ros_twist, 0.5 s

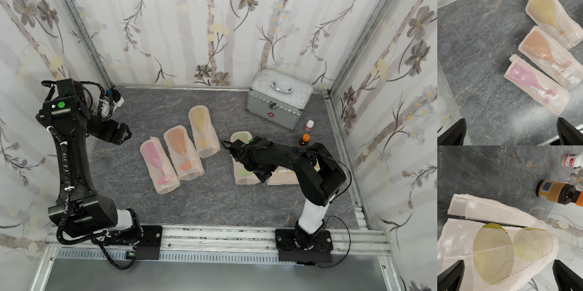R 261 -222 82, 31 -64 -70, 44 -55 71, 89. L 269 341 290, 44 -21 -87, -41 -91 1, 94. Camera -190 9 951, 53 0 -85, 2 -100 1

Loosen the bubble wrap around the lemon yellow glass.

right_twist: {linear: {x: 0.004, y: -0.013, z: -0.014}, angular: {x: -0.05, y: -0.03, z: 0.01}}
right_gripper: {position: 0.080}
left_twist: {linear: {x: 0.000, y: 0.000, z: 0.000}, angular: {x: 0.00, y: 0.00, z: 0.00}}
left_gripper: {position: 0.094}
